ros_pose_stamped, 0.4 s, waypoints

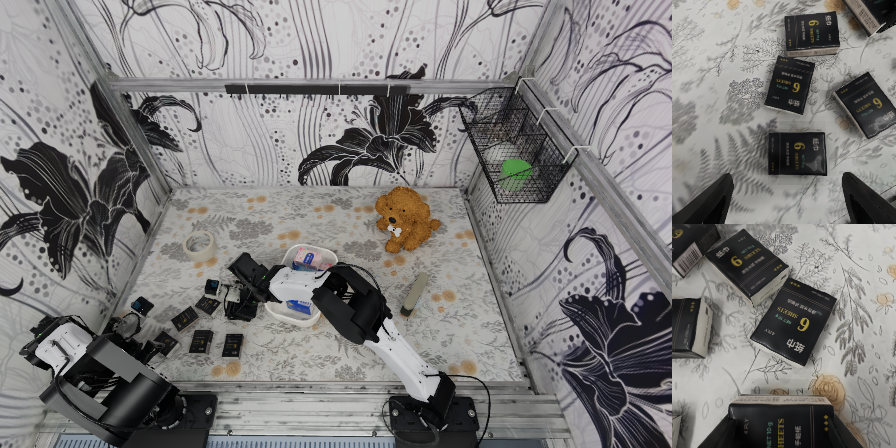R 259 215 22, 1 66 -75, 100 -1 0, 56. L 147 393 79, 48 -22 -85, -50 -86 -6, 81. Camera -142 -84 888, 63 1 -77, 1 -100 0
right_pose: {position: {x: 0.2588, y: 0.2153, z: 0.0216}, orientation: {x: -0.665, y: -0.659, z: -0.251, w: 0.245}}
right_gripper: {position: 0.0559}
left_pose: {position: {x: 0.1468, y: 0.3927, z: 0.0790}, orientation: {x: 0.926, y: -0.260, z: 0.271, w: 0.043}}
left_gripper: {position: 0.0807}

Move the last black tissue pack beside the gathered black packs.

right_pose: {position: {x: 0.2556, y: 0.2129, z: 0.0127}, orientation: {x: -0.664, y: -0.663, z: -0.246, w: 0.243}}
right_gripper: {position: 0.0705}
left_pose: {position: {x: 0.1470, y: 0.3814, z: 0.1211}, orientation: {x: 0.953, y: -0.195, z: 0.219, w: 0.072}}
left_gripper: {position: 0.0811}
